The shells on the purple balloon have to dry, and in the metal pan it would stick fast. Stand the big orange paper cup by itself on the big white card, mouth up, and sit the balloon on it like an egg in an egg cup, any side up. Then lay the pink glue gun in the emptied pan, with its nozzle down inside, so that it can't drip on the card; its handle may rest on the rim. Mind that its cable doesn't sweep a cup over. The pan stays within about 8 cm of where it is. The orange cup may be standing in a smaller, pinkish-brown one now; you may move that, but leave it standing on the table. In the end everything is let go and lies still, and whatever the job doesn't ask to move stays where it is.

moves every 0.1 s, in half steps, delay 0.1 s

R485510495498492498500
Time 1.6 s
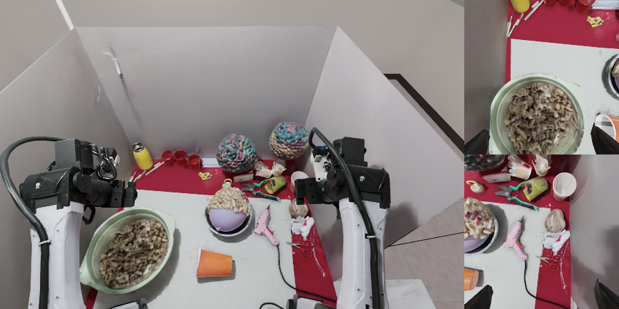C549 R559643333499589546600499504092 L423642331499589545600500501092

R470520488495482495500
R449530480493472493500
R437530476496464489500
R432532473496460487500
R432534473496458487500
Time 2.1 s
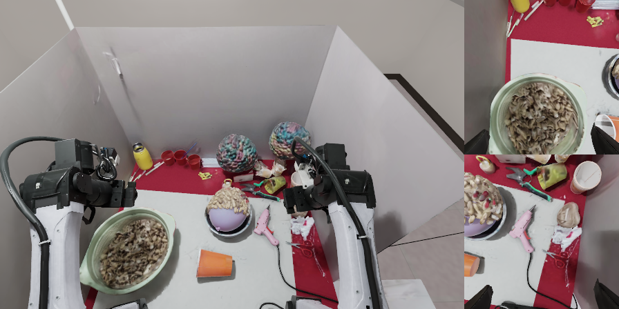C549 R549651329493592538597497523092 L423642331499589545600500501092

R453524481498470489500
R453524481498470489500
R447528478496468489500
R455522481498472491500
R455524481498472491500
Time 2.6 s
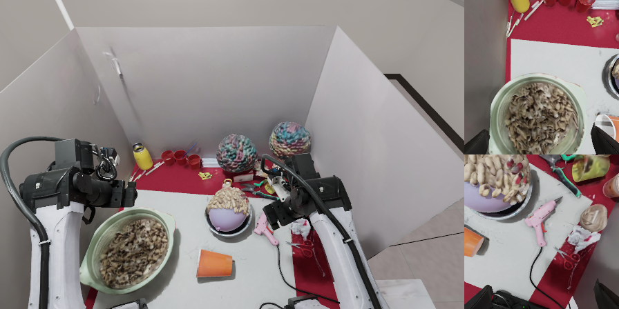C549 R537658324491595530589494546092 L423642331499589545600500501092

R447530480498468491500
R455524481497472493500
R453526481498472491500
R445530481498468491500
R454528485496472491500
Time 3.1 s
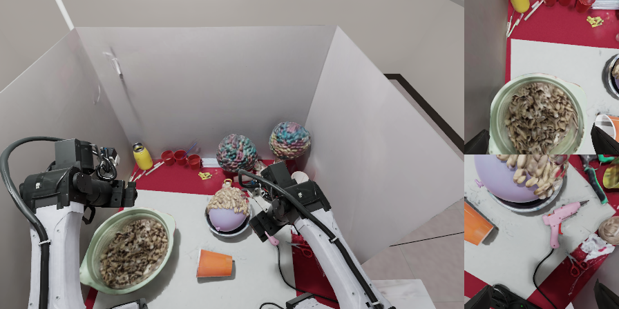C549 R527665319490596525576492564092 L423642331499589545600500501092

R452532485494472491500
R444536483494468491500
R452532483495472493500
R450534482494470491500
R445536479494466491500
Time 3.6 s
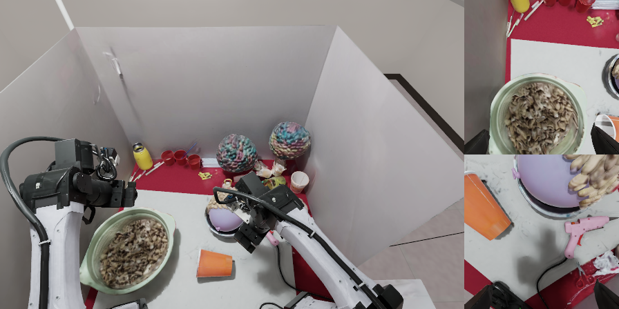C549 R517671315491598517561492579092 L423642331499589545600500501092

R452532485493472493500
R450534482494470491500
R443536479494466491500
R448532482493470493500
R449534480493470493500
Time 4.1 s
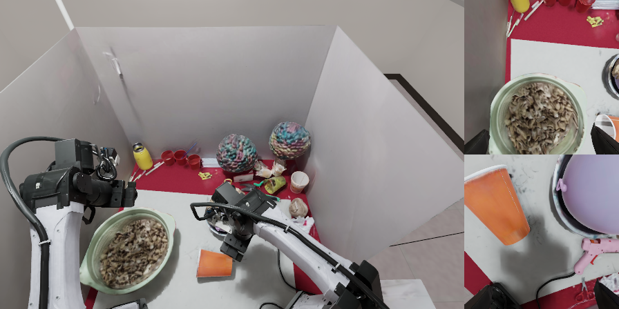C549 R506679311495599509541494591092 L423642331499589545600500501092

R445534479493468493500
R449530480493470495500
R454526485495472495500
R453518489496474497500
R453514489496476499500
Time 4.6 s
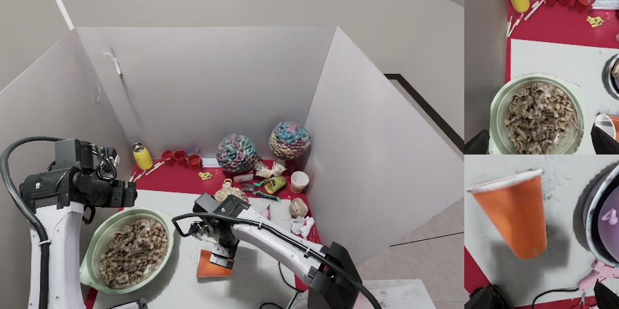C549 R499687307501600503524497597092 L423642331499589545600500501092

R454508493498480502500
R459496500501486506500
R461492501501488506500
R464492499501488506500
R462496499501488506500
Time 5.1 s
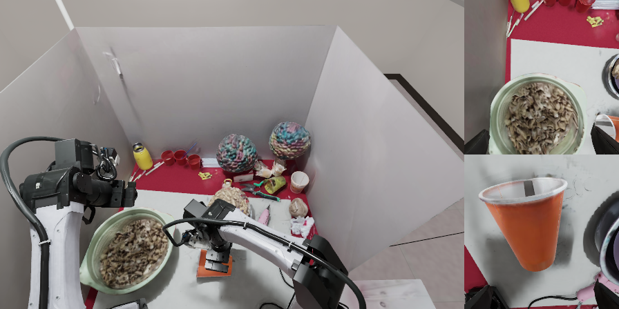C549 R496690306504600501515499599092 L423642331499589545600500501092

R462496497499488506500
R462496499499488506500
R462496499499488506500
R468492498500492508500
R471488501500494508500
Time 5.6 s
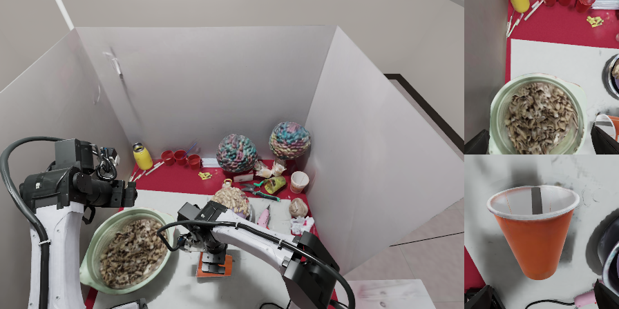C549 R493692305505600500509500600092 L423642331499589545600500501092

R473486501500496508500
R475486501500498508500
R476488499500498508500
R476488499500498508500
R482490501501498506500
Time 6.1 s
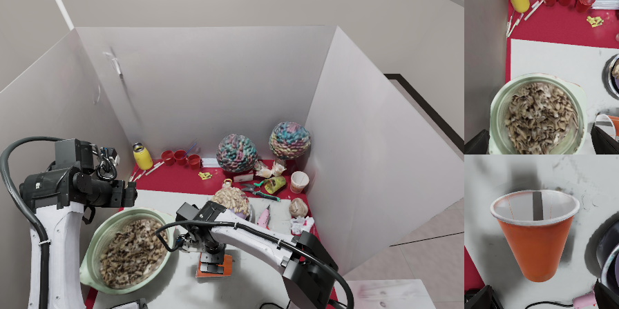C549 R491691305503600500507500600092 L423642331499589545600500501092

R487494502
R494498501
hold
hold
hold
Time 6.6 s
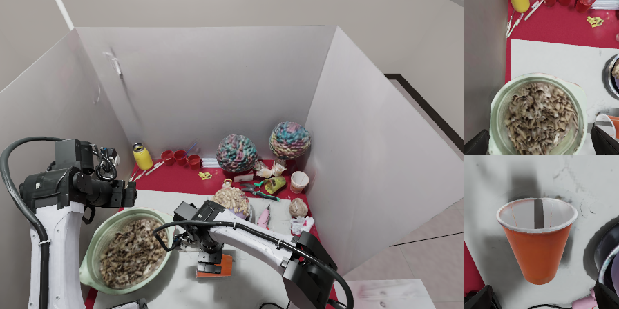C549 R490690305502600500507500600092 L423642331499589545600500501092

R493522497500500502500
R487544491501498504500
R495570485
R514592478493500495500
R520588481491502492500
R526578483492502490500
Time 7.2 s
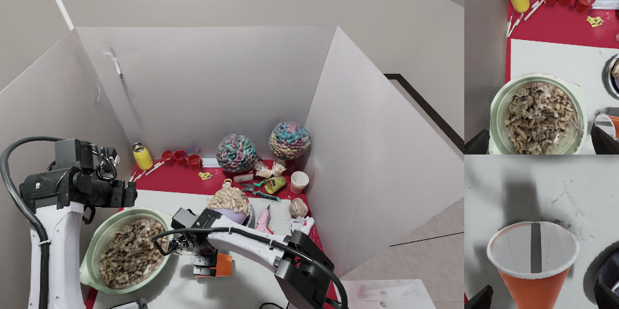C549 R484701305495600503505497600092 L423642331499589545600500501092

R525560485494502491500
R525548486496504491500
R523532488496504491500
R523524488495502493500
R523518488495502493500
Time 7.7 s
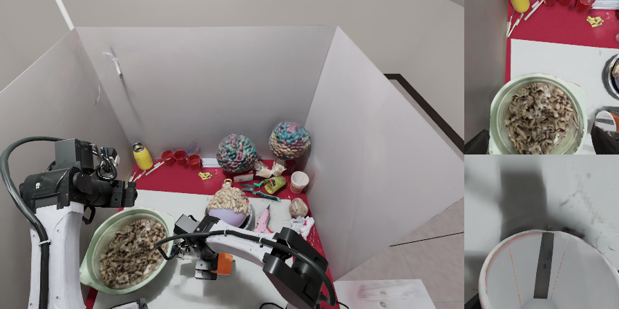C549 R485707305496600502505498600092 L423642331499589545600500501092

R523518488495502493500
R523518488495502493495
R523516488495502493495
R518512491497502493493
R511506496499502496493
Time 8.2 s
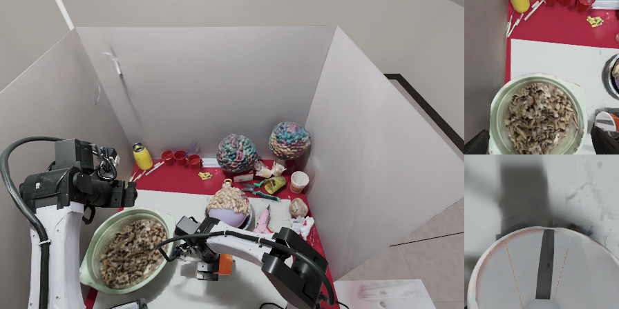C549 R487709304498600500505500600086 L423642331499589545600500501092

R507504497498502498493
R506502499500502498493
R504502499500502498493
R504500501500500500493
R504500501500500500495
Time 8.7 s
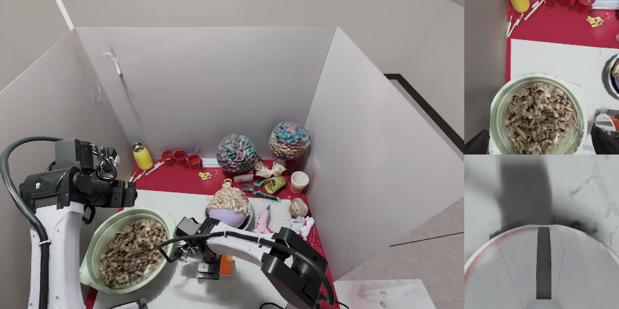C549 R487709303498600500506500600077 L423642331499589545600500501092

R502500500500500500495
R502484500500500500506
R502468500
R500446502
R488424508505500505500
